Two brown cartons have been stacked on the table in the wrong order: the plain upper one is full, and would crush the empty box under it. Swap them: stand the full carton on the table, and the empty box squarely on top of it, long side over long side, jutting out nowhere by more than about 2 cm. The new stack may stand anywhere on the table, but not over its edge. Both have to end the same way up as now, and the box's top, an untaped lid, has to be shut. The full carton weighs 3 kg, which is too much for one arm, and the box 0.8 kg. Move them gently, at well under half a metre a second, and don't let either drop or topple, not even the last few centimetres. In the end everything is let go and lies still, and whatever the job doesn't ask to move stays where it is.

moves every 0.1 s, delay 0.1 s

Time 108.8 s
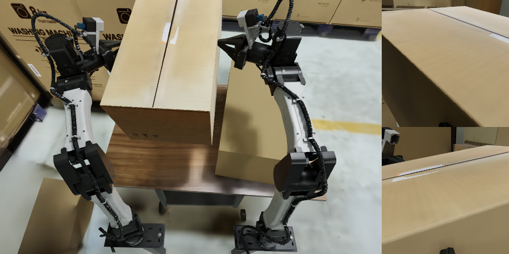C557 R520607393411499545545499589000 L450611402577499563563495423000

R515523516488502500500 L536462485512509502500
R519521514488502500500 L539461484513509502500
R521520512489502500500 L541461485513508501500
R523520509490502501500 L543465487514509501500
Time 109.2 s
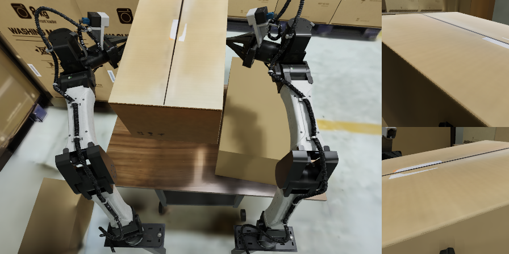C557 R526606393410499544544499590000 L456607400580498559559497420000

R524520506490503501500 L543467488516510501500
R526517501491505501500 L545469490516509500500
R528514495493507501500 L547472493516509500500
R532511493494511501500 L550474494515510499500
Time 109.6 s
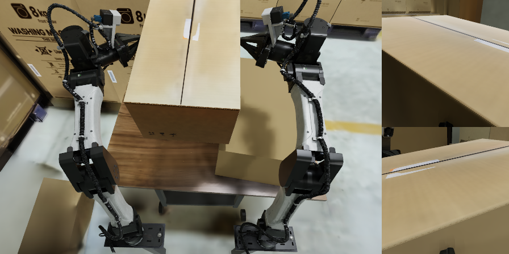C557 R536607393412500547547500588000 L466606399585497553553498415000

R533504490497512500500 L552475495515510499500
R534497489500513500500 L553476497514510498500
R534497489501513499500 L553474496515510497500
R536501491500514500500 L554474496515510496500
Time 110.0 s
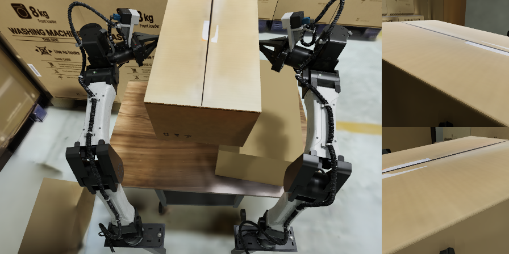C557 R550607391418500557557501582000 L480606399590495542542498409000

R537504494498514500500 L554474496514509496500
R537506495497514501500 L555474496514507496500
R537506495497513501500 L555475497513506495500
R537507495497513501500 L556477498511502495500
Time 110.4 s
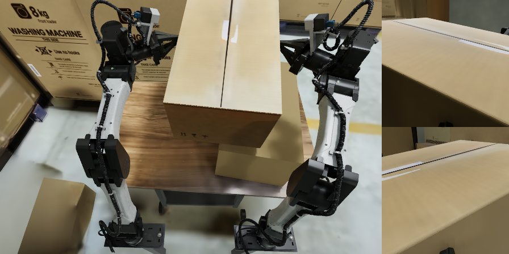C557 R564606388426499567567499574000 L494606399595494532532499405000

R536506495497514501500 L556481499510498495500
R524505496497511501500 L543481500509496495500
R524506497497510501500 L543481500510494495500
R526507498497508501500 L545481502510493495500
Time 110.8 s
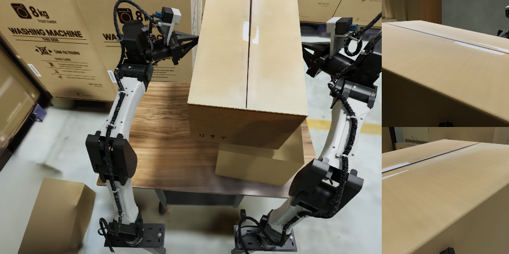C557 R578606387436500577577499564000 L508607398596493528528498404000

R520507498497506501500 L539480502511494495500
R525509501497507501500 L544481501511494494500
R526511504497507502500 L544482501511494494500
R520512505497505502500 L537481501511494494500
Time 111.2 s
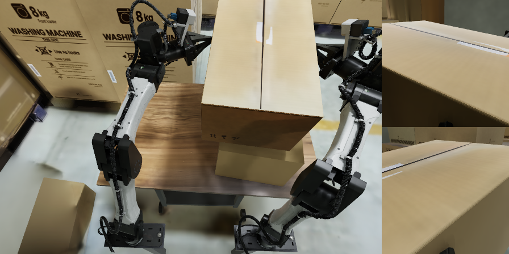C557 R587606386443499582582499557000 L518607398595492531530498405000

R522512506497505501500 L539481499511495494500
R520512506497504502500 L538481497511496494500
R516511506497503502500 L534479497511497493500
R513513505497503502500 L531478495512497493500
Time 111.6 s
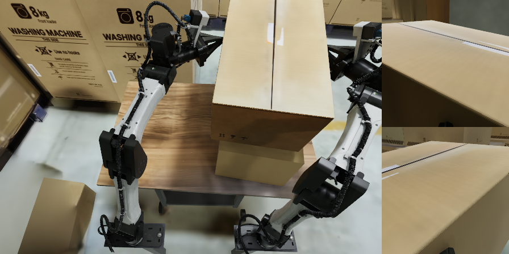C557 R595607385448499586586499552000 L526609399594492534534498406000

R509515506496502502500 L527477495513498493500
R507516506496501503500 L524476494513498492500
R507519507495501503500 L523475493514498492500
R507520507495501503500 L523474491514499492500
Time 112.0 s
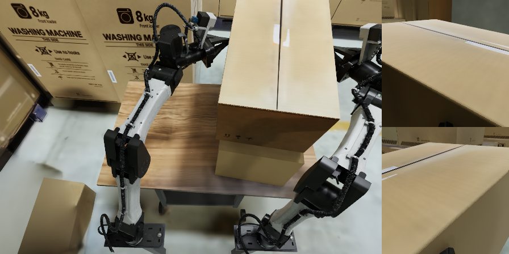C557 R599608385451499587587499549000 L530610399593492535535498407000

R504522507495500504500 L521476490515499492500
R501524506495500503500 L519479489515500492500
R500526505495499504500 L517482489515500492500
R499526504495499504500 L517483489515500492500
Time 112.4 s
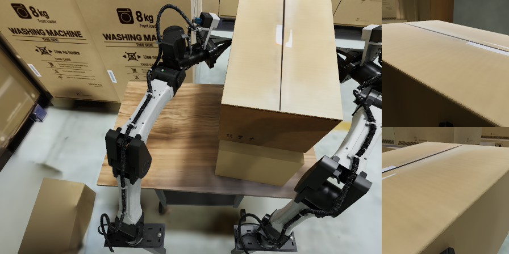C557 R601609385452499588588498548000 L532611399593492537537498407000

R498521503495499503500 L516478487515501492500
R496515502496499503500 L515470486516501491500
R495513502496498503500 L513466485517501491500
R495513502496498503500 L513466485516501491500
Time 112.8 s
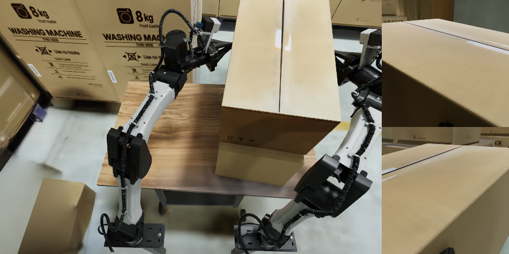C557 R602612385452500588588500548000 L533614400593493537537497407000

R495513502496498503500 L513468485516501492500
R495513502496498503500 L513468486515501492500
R495513502496498503500 L513468486515501492500
R495514502496498503500 L513468485515501492500
R494514501496498503500 L513466483516501491500
R493514500496498503500 L512465481516501491500
R492515498496498502500 L511463477517501491500
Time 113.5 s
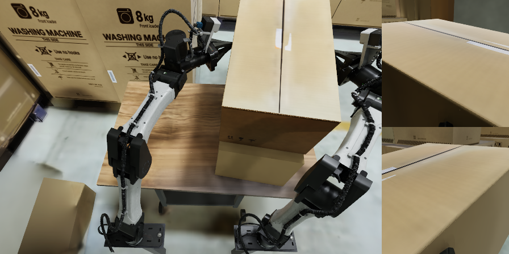C557 R602612385452499588588499548000 L533614400593492537537498407000

R490515496497497502500 L510460474518501490500
R488514493498497501500 L510461472518501490500
R486512491499496500500 L510460471518501490500
R485509489499496500500 L510457469519501490500
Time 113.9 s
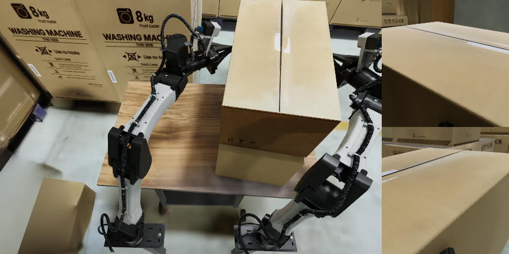C557 R602616386452500588588501548000 L533619400593494537537497407000

R483506487500495499500 L509455469520501490500
R483507487501495499500 L509455469520501489500
R483510488501494499500 L509456470520501489500
R483512490500494500500 L510457472520502489500
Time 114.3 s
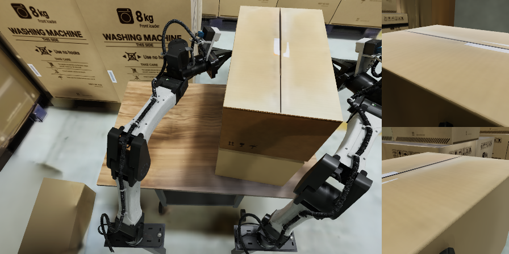C557 R603619385453500588588500547000 L533622399592494538537496407000

R483513491499494500500 L510459473519502490500
R483513492497494502500 L510466476516502491500
R483513492496494503500 L511471478514502493500
R483516493495494504500 L512475480512502493500
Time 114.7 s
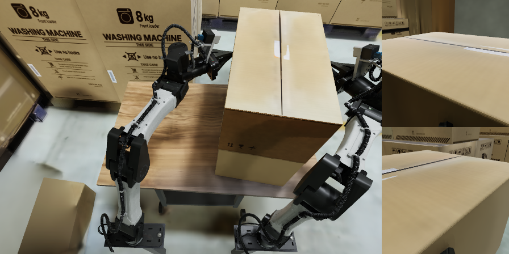C557 R603621384453499588588498547000 L534622398592491537537499407000

R484518493494494504500 L512479481510502494500
R484520494493494505500 L513481482509502495500
R484522494492494506500 L514484483508502495500
R485524495492494507500 L514487484507502496500
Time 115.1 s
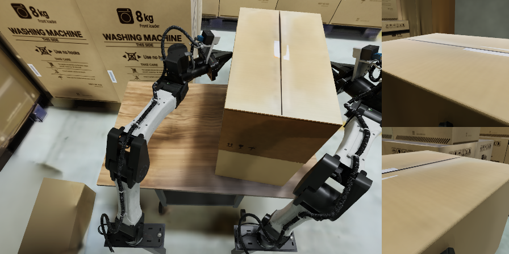C557 R603621384453499588588496547000 L533622398592490537538500407000

R485525495491494507500 L514488484507502496500
R485527495490494508500 L514490484506503496500
R485529495490494508500 L515491484506503496500
R485529495490494508500 L515491484506503496500
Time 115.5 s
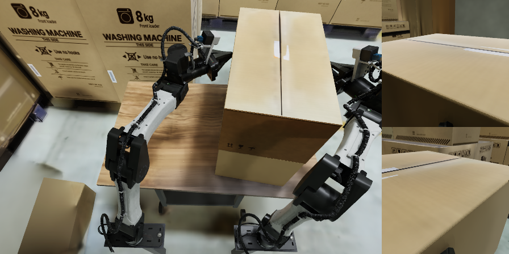C557 R603621384453498588588495547000 L533622398592490538538500407000

R485528496489494509500 L515490484506503496500
R485529496489494509500 L515491485506503496500
R485528496489494509500 L515491485505503497500
R485528496489494509500 L515490485505503497500
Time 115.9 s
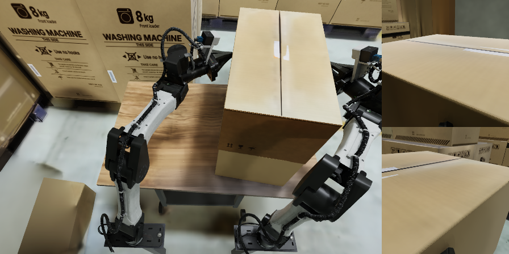C557 R603621384453497588588493546000 L533622398592489537538501407000

R485528496488493509500 L515490485505503497500
R485528496488493509500 L515491485505503497500
R485528496488493510500 L515490485505503497500
R500528498489500510500 L505492495504499497500
R514528500489506510500 L495494504503494497500
R523528501490509509500 L489496510502492497500
R532528502490513509500 L484497516502490497500
R534526501491512509500 L481497515502491497500
R536524500491511508500 L477497515502492498500
R536519500493507507500 L472498513501494498500
R537514499495505505500 L468499512501496498500
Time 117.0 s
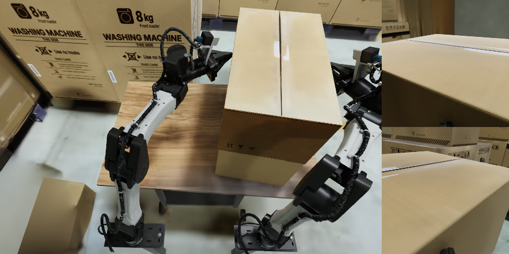C557 R603621383453497588588492547000 L533622398592489537537501407000

R543516501495505505500 L463498512501496498500
R550524503493507508500 L459496515501494498500
R551531507491510511500 L461492518502491497500
R552533508490511513500 L462490518502491496500
